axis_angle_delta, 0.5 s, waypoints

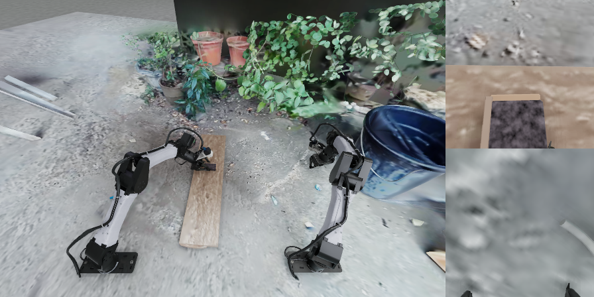R 472 -582 18, 11 5 -99, 27 -96 -1, 60. L 448 35 38, -8 -80 -60, -100 6 5, 38. Camera -125 -29 823, 67 -1 -74, 0 -100 2

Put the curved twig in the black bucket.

right position: 1.7 -2.7 2.7; rotation: 0.05 -0.64 -0.77 15.8; gripper: 6.0
left position: -7.9 -3.7 4.1; rotation: 0.87 -0.36 0.34 5.2; gripper: 2.8
